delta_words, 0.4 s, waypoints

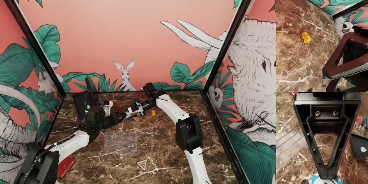R -67 706 491, -88 43 -22, -41 -43 80, 38. L -94 706 479, 75 35 56, 53 -83 -19, 23. Camera 893, -1 73 69, 100 2 0

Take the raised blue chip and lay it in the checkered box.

R up 1 tipaway 0 close 5 L right 4 up 2 away 6 tipaway 1 tipright 1 open 1
